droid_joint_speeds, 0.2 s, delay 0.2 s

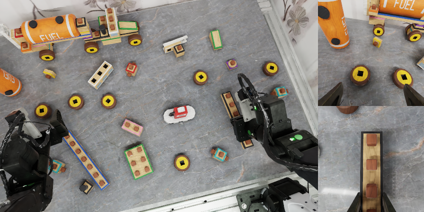R joints 6 66 27 -23 -1 2, 253 -273 48, 46 7 -89, 8 -100 -4, 31. L joints 2 91 22 43 1 -7, 385 322 80, 90 3 -44, 8 -99 11, 93. Camera 162 7 759, 26 -6 -96, -22 -98 0

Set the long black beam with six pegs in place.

[0.44, -0.06, 0.21, -0.58, 0.38, 1.03, 1.00, 0.00, 0.00, 0.00, 0.00, 0.00, 0.00, 0.00]
